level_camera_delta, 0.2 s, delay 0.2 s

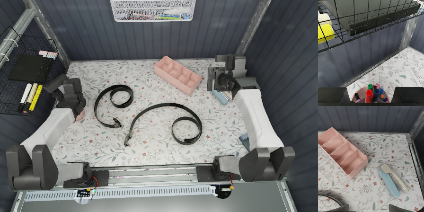R 266 639 506, -2 67 74, 100 -1 4, 73. L -452 701 476, -75 37 54, 59 1 81, 22. Camera 860, 0 85 53, 100 0 0

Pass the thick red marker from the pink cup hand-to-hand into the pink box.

R500500500 L491495506500496501501
